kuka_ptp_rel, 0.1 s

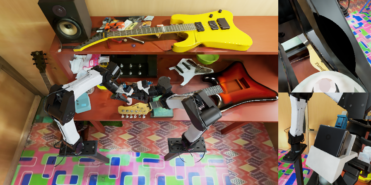R joints 30 95 35 64 -67 -1, 230 5 210, -13 99 3, 99 12 8, 21. L joints -31 107 81 -60 51 86, 235 13 137, -37 -69 -63, -87 49 -2, 29. Camera -148 -45 931, 47 0 -88, -3 -100 -1

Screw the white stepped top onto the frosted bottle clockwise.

R: PTP_REL {A1 -0.21, A2 1.00, A3 0.74, A4 1.02, A5 -1.72, A6 0.56}
R: GRIP(17.2)
L: PTP_REL {A1 -0.04, A2 1.32, A3 1.58, A4 -2.19, A5 -0.39, A6 2.34}
L: GRIP(0.0)
